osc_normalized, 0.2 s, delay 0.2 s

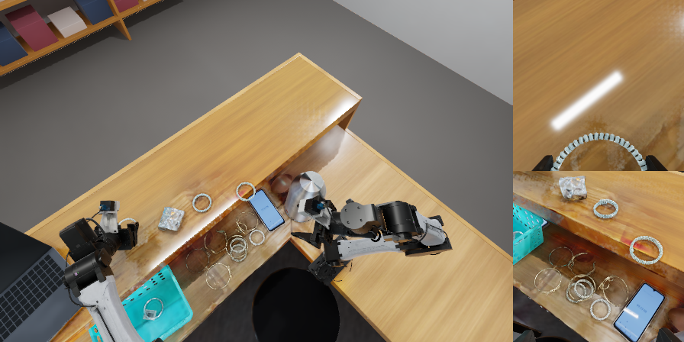R 146 -204 385, 72 47 -52, 54 -84 -1, 79. L 505 176 274, 51 -42 -75, -64 -77 0, 61. Camera 68 21 1092, 34 -30 -89, -67 -75 0

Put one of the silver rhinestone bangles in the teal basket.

[0.000, 0.000, 0.000, 0.000, 0.000, 0.000, -0.68, -0.073, 0.019, 0.051, -0.003, -0.017, -0.026, -0.18]
